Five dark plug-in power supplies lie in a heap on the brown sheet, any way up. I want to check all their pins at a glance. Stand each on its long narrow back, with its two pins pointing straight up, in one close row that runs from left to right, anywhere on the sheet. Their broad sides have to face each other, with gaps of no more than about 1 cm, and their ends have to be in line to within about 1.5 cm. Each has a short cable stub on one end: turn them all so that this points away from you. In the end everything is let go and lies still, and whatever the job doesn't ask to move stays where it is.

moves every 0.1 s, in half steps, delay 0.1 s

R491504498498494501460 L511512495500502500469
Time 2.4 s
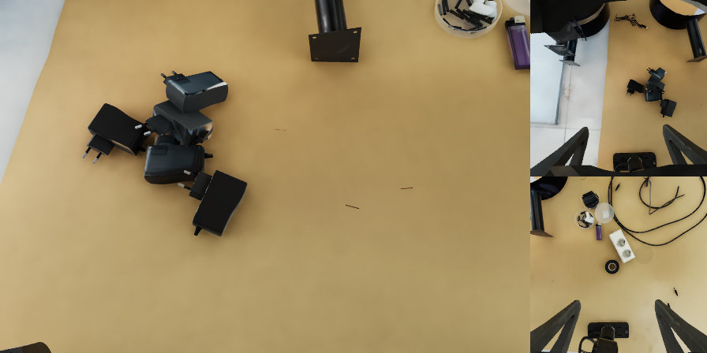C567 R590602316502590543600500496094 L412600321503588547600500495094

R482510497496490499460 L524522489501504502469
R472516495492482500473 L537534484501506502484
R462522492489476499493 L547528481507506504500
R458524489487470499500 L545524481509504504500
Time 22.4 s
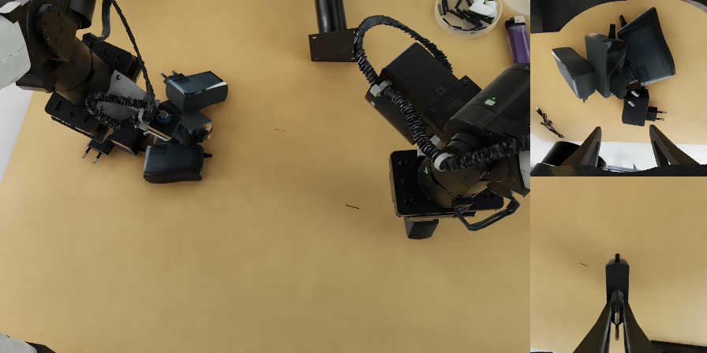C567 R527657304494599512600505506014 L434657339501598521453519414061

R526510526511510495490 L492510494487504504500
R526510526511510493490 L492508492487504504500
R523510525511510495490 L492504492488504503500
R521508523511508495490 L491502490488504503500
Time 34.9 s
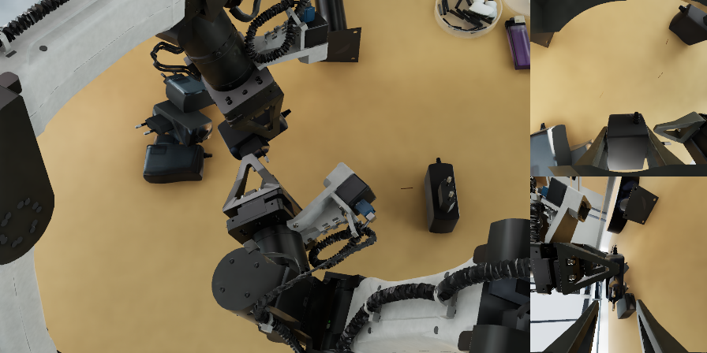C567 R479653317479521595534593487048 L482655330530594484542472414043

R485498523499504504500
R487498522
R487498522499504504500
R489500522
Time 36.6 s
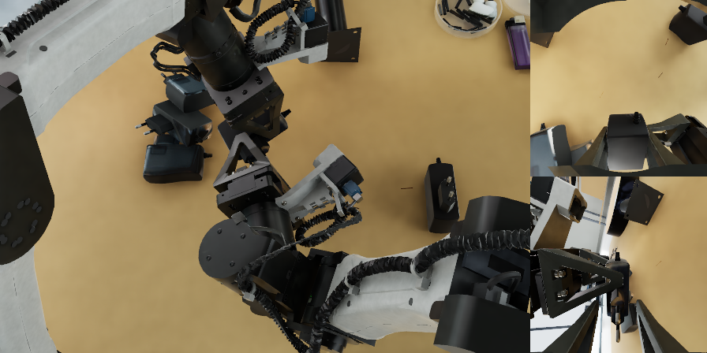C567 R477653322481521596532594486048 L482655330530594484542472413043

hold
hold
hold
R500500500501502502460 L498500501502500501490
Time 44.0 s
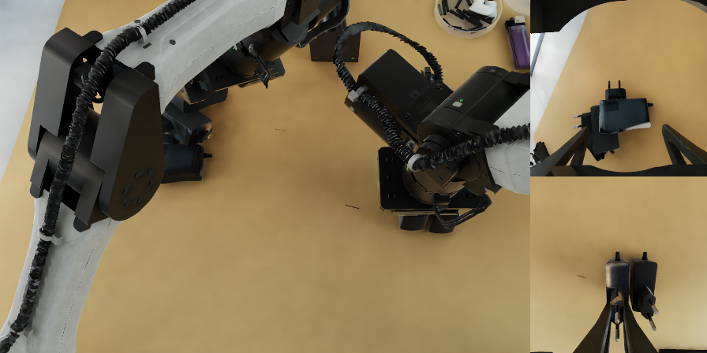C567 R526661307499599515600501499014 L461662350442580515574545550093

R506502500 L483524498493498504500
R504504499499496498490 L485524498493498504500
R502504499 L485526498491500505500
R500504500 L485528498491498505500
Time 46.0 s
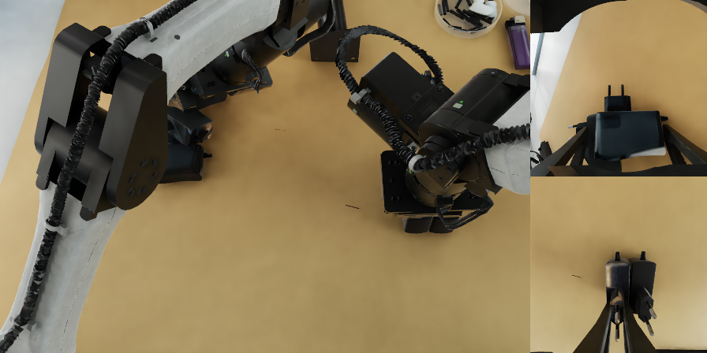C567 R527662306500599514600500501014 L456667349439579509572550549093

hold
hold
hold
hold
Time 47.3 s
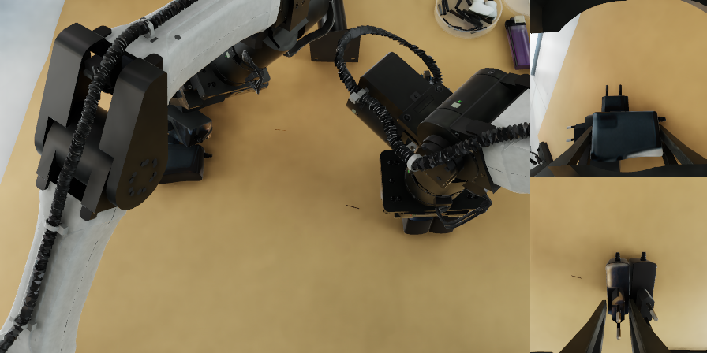C567 R526662307500599514600500501029 L456668350439579509572550549077

L502498499500500500495
R500480500505500505500 L502480499503500497506
R500460500511500509500 L502460499507500494500
R500432500519500517500 L502436499512500490500
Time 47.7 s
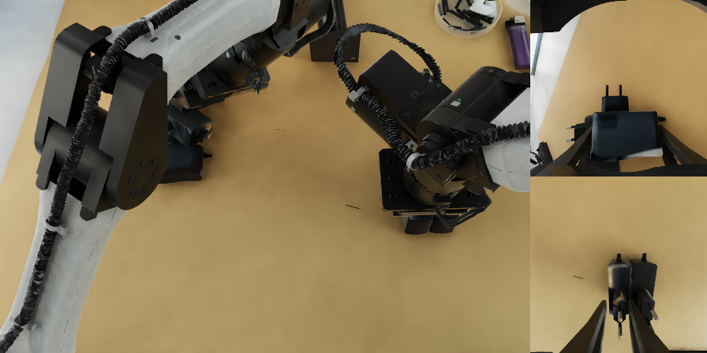C567 R526662307500599515600500501029 L456668350439579509572550549077

R500408500527500524500 L502412501517500487500
R501422498523484523500 L502410499505510482500
R505452495516468514500 L501424496490520478500
R506484492508454508519 L501446487477528475500
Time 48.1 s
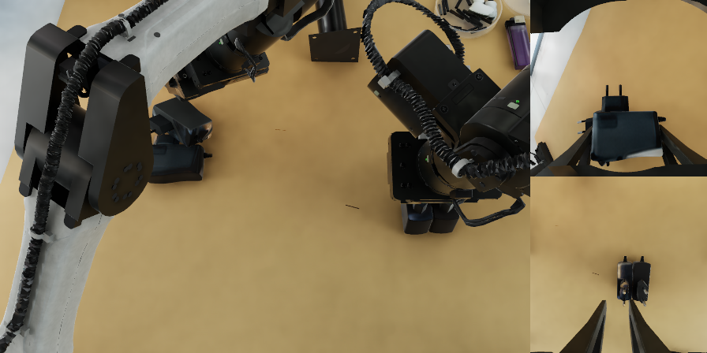C567 R525648309488595528599511506029 L458658350446583514577542548077

R502494491506446507519 L500458484468532474500
R490486494511440511511 L507458479467536470500
R481478497515436517500 L512452476468540467500
R477476498517436518500 L517448472472542466500
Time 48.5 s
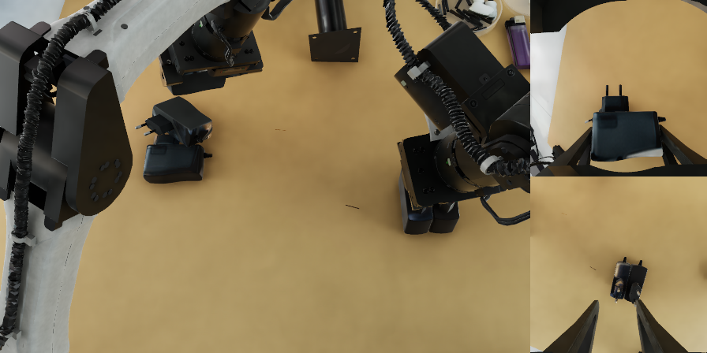C567 R527648309482595526595510529048 L458657348458591506587539529077

R475478501519436517500 L521446469475542463500
R473480501521436517500 L520450468475542463500
R471480502524436518500 L519458464475542463500
R469478502526436520500 L518468460475544463500
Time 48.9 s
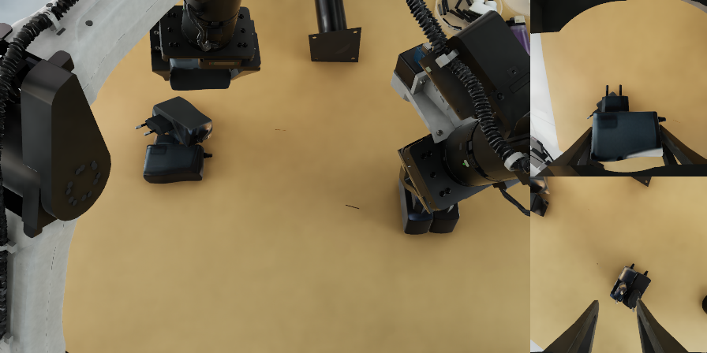C567 R525647310472592525584511553048 L462652346474597502596525508077

R469476502528436519500 L519472457477544463500
R468474503531436521500 L522470459479544460500
R466474505532436520500 L527468463484544457500
R466474505535438521500 L528468465487544454500
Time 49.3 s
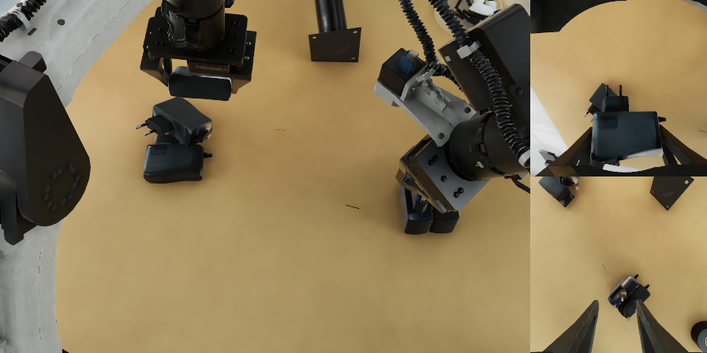C567 R523646311461589525566508574048 L463650340488599493598511486077

R466474503535438521500 L530470465489544453500
R466472503537438521500 L534472472493544450500
R466470503539440522500 L537472475496544449500
R466470503542440524500 L539474477500544446500
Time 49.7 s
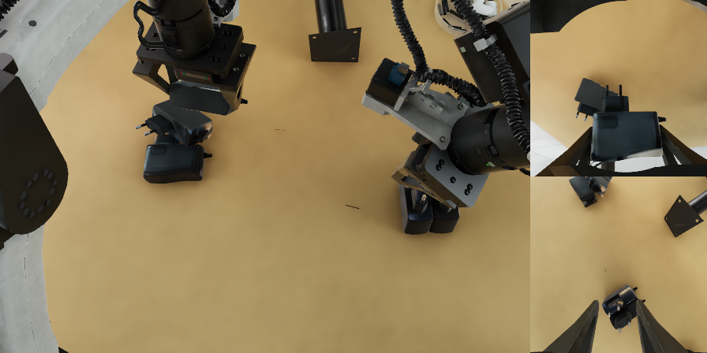C567 R520645313451584525545500589048 L465649335503599483594491467077

R465472501542440524500 L539472477501544444500
R465470501544442523500 L542470478505544443500
R463470502546442523500 L542470480507542442500
R465474501546444523500 L544472480508542440500
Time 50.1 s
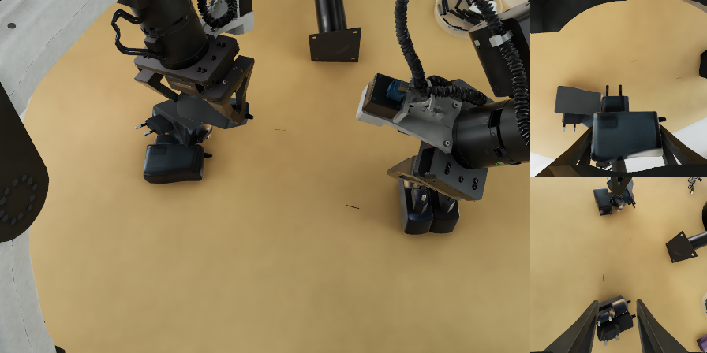C567 R518644315442578525526489596048 L467649330517596477584474453077

R465476501548444522500 L544470480510540439500
R467478501548446522500 L544470480514540436500
R466482499548448522500 L544468480515538436500
R466484499548448522500 L544468480517538435500
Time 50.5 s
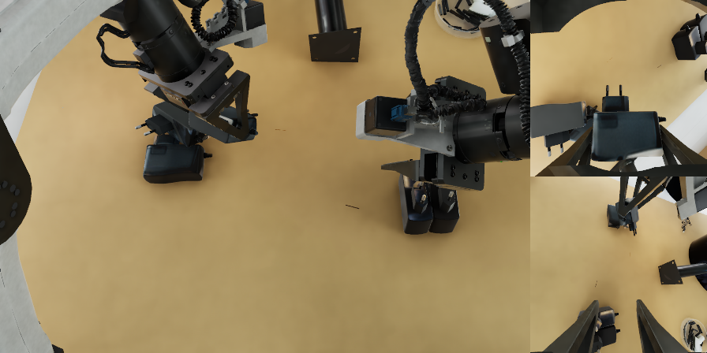C567 R515642316432569525506471596048 L470649326533590471567456440077

R466486499550450522500 L547468481519536435500
R466484499550450524500 L546468479521534432500
R468484496552452523500 L544466480521534432500
R470482496554454524500 L545464481525532431500
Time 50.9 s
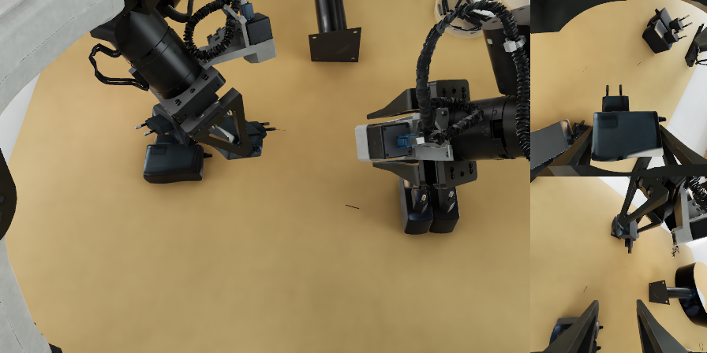C567 R511643318423559524488450586048 L474650321549580466542444428077

R469482494554454524500 L545464483526530429500
R471482493556456524500 L544466480526528429500
R471482493556458524500 L543466482528526428500
R476482490558460523500 L541468484530524427500
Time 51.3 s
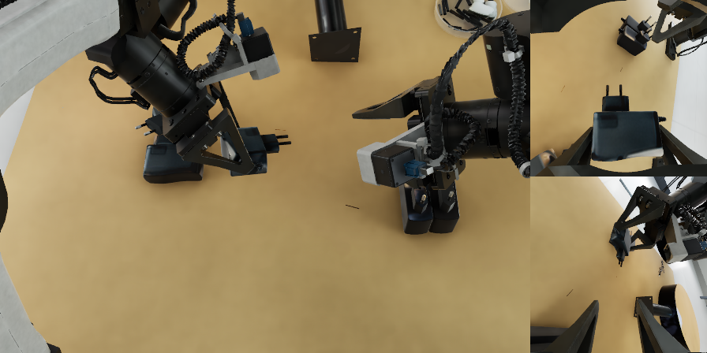C567 R508643319417550523480434572048 L477651317560570462520441422077

R478480489560460523500 L539468485532522427500
R478482487545466521500 L533466493529516434500
R476482488530472517500 L527462501526512443500
R475486486518478514500 L523462508522506452500
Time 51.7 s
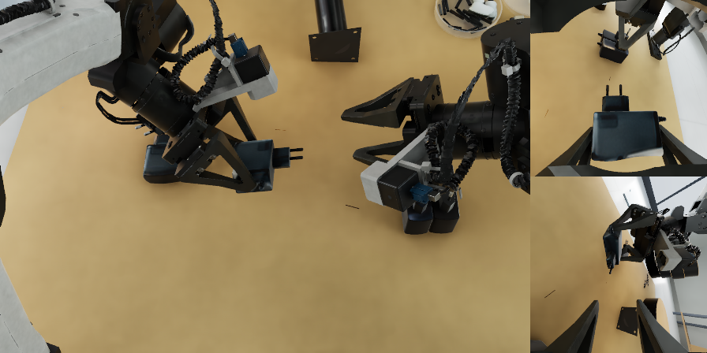C567 R505643320411540521476418552048 L480652313572557460496446416077

R475486484511480511500 L521466507517504458500
R473486485509482510500 L518472503514504461500
R471484485507482511500 L516474500511504464500
R471480485509482510500 L515478500507502467500
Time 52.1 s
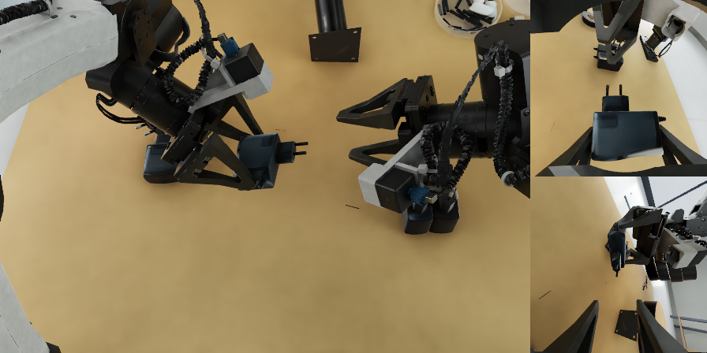C567 R504645321411540520475418552048 L481650314576552461488453413077

R475476486509482510500 L513482501505500472500
R481476484509484510500 L513484501500498477500
R483476482507484511500 L511486501499496480500
R484480480505484511500 L511486501497496482500
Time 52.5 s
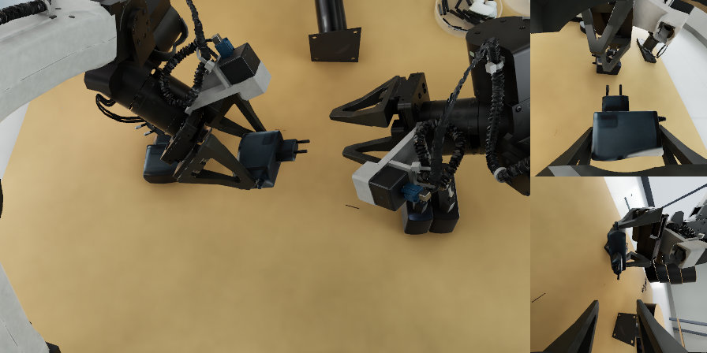C567 R502645321410540519474418550048 L481649314578550462484457411077

R484480480505486509500 L510486499497496482500
R487482483507488509500 L511486501498496484500
R492488488504492507500 L509488502498496486500
R496490495503494503500 L507490502499498490500
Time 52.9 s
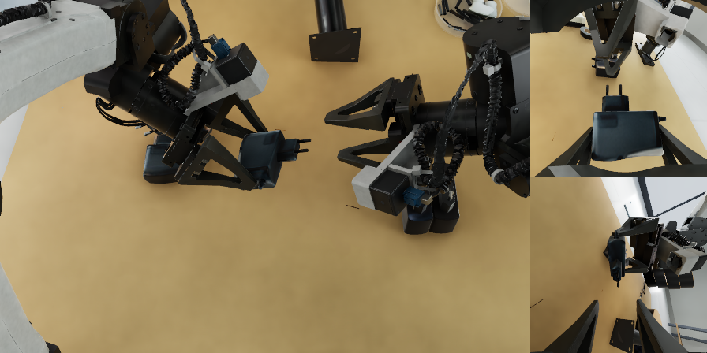C567 R500643319408536515475416547048 L482649314581545462482457411077

R499496496 L505494503500498494500
R502500499
hold
hold
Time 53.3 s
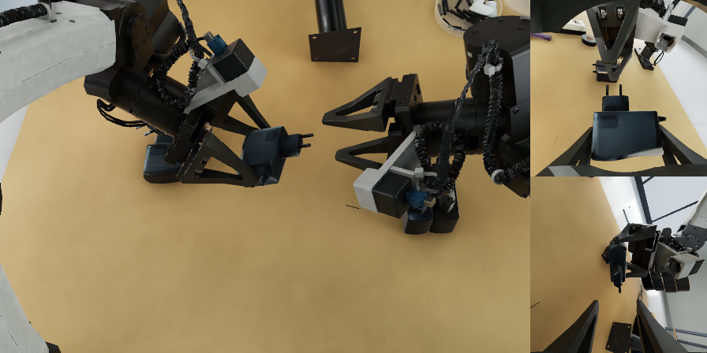C567 R500642319407535513475415546048 L483648314583542463482458411077

hold
hold
hold
R502504499
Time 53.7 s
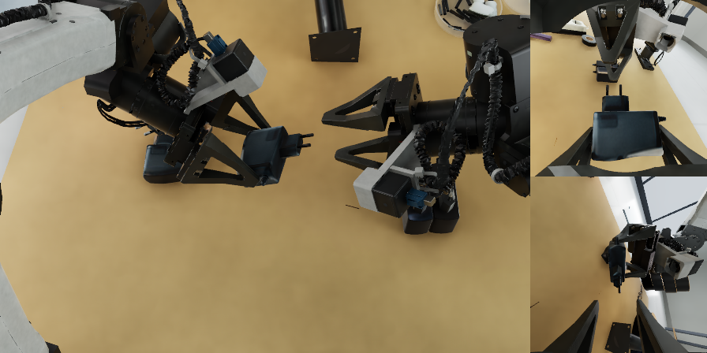C567 R500642319407535513474415546048 L483648314583542463482458411077

hold
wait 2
R481506499500496500500
R465510499500492500500
R454512498499490498500
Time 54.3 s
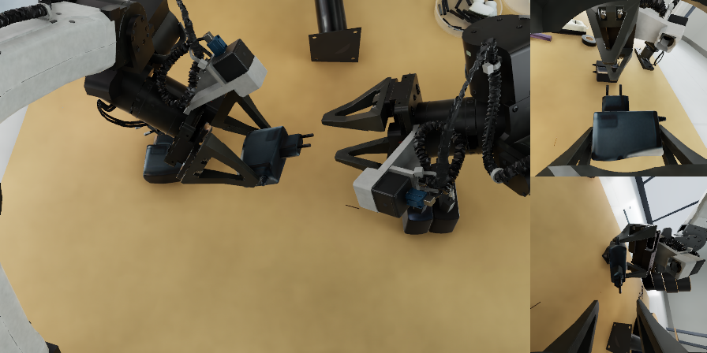C567 R498642319407535512473415546048 L483648314583542463482458411077

R456514498499490498500
R465512501500492500500
R472514504
R476514503499496498500
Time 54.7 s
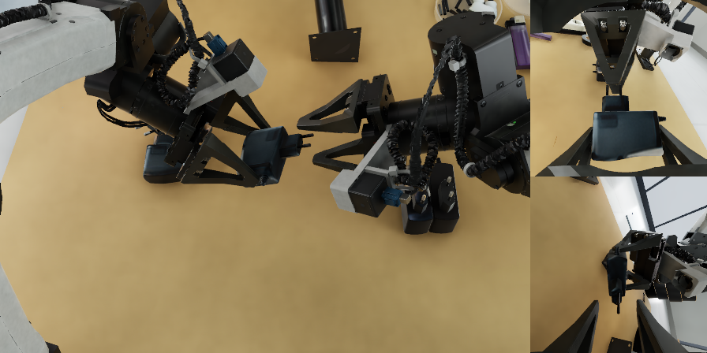C567 R493644318407536506471416545048 L483648314583542463482458411077

R477510500500496500500
R476506503500496500500
R478510502
R476514503499496498500
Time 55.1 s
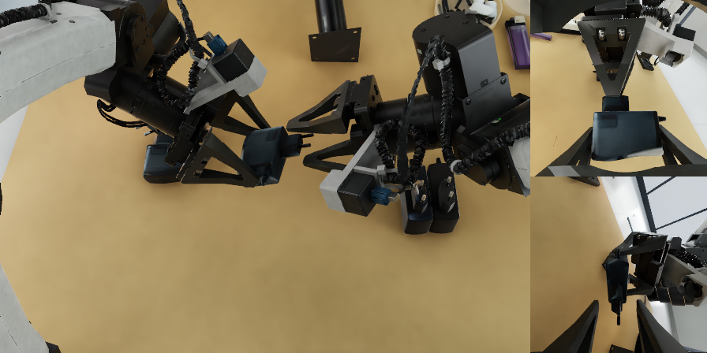C567 R490644318407536504470416545048 L483648314583542463482458411077

R482512501
R488510503
R494510500
R496510499
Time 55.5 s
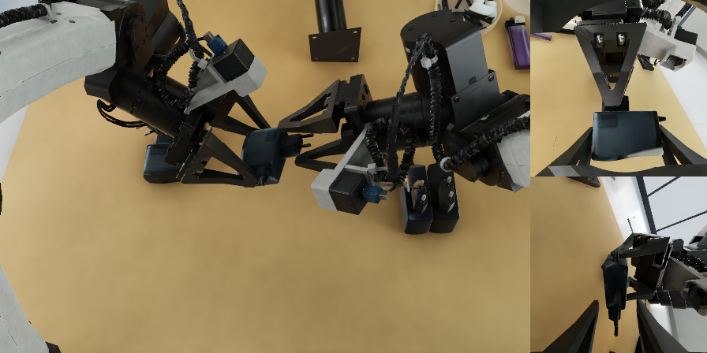C567 R488645319407536503469416544048 L483648314583542463482458411077

R496510499
R496510499
R496510501
R499506502
R499502502
hold
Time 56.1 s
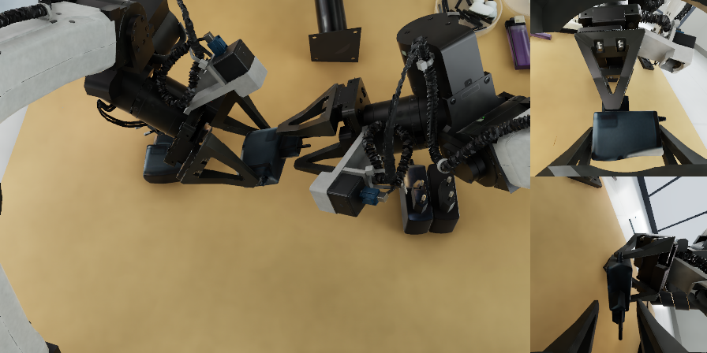C567 R488646318407537502468417545048 L483648314582543463482458411077

hold
hold
hold
hold
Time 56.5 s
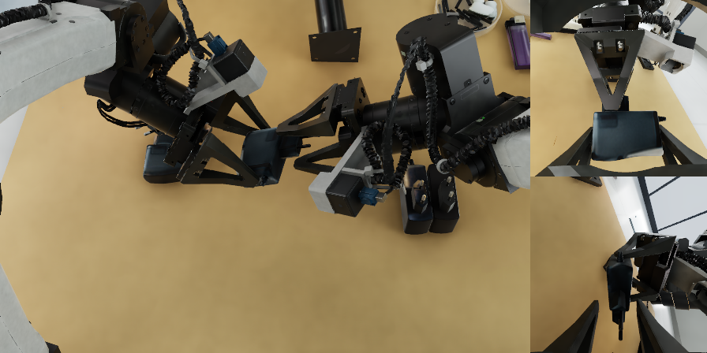C567 R488646318407537503468417545048 L483648314582543463482458411077

R501498502501500502460 L499498498500500500490
R501498502501500502460
R501498502501500502472
R500498500501500502487
